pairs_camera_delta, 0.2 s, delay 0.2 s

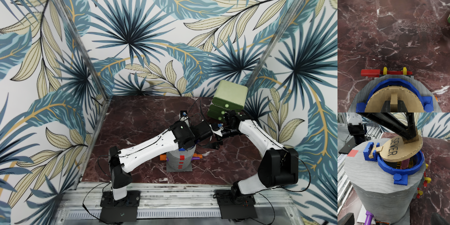R 181 138 746, -93 31 21, -14 -81 56, 83. L 65 107 707, -3 -1 100, 100 -2 3, 7. Camera 890, 2 -61 -79

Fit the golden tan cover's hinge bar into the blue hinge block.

R: position x=+0 y=+0 z=+0 rotation rx=+0.1 ry=-0.1 rz=+0.0 grip=+1 | L: position x=+0 y=+7 z=+15 rotation rx=-4.3 ry=-0.5 rz=+0.3 grip=-2
